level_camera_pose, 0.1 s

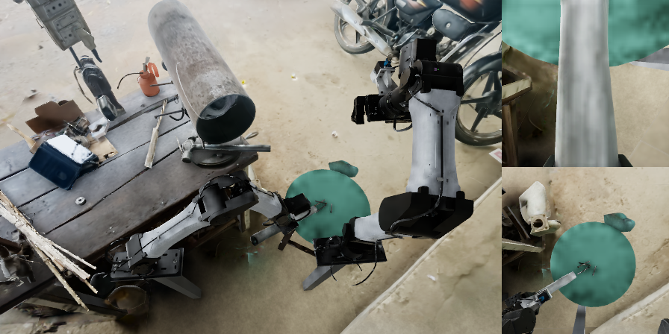R 314 547 490, -5 89 44, 100 3 6, 95. L 121 1018 361, 22 96 15, 54 0 -84, 37. Camera 848, -2 85 52, 100 2 0
R579637372495589544600503506095 L530754340522596515554500416037

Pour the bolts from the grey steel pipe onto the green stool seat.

L530753340521597514555500416000
